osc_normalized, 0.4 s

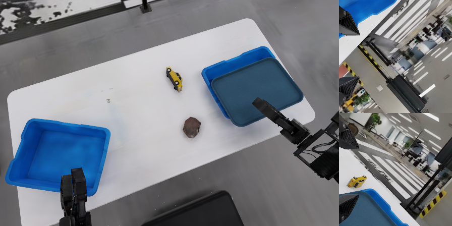R 386 -305 218, 94 29 -19, 3 -63 -78, 79. L 377 287 218, 99 -11 -2, -6 -67 74, 71. Camera 237 48 817, 33 -12 -94, -35 -94 0

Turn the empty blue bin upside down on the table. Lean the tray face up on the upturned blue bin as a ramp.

[-0.133, -0.149, -0.137, 0.276, 0.166, -0.004, -0.31, -0.135, 0.210, -0.203, -0.288, 0.109, -0.035, -0.11]
